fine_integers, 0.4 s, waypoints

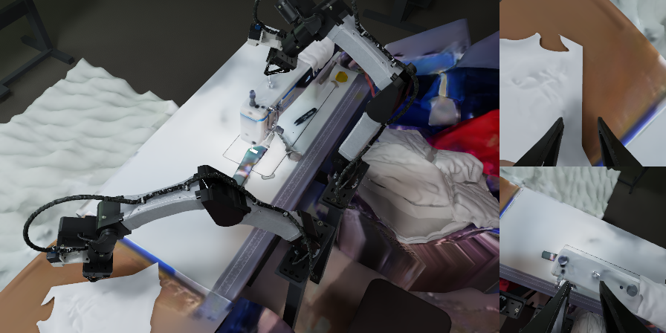R 290 -140 335, 57 12 -82, 38 -92 13, 42. L 424 503 74, 30 27 -92, 66 -75 -1, 47. Camera -152 687 1097, 32 -52 -79, -85 -52 0
28974,-13957,33532,29178,6409,9492,4227,42377,50294,7388,-27493,-10322,-5701,4735

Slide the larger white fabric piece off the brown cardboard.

28957,-13961,33509,29178,6408,9492,4182,42037,50707,1807,-27577,-10217,-5725,3974
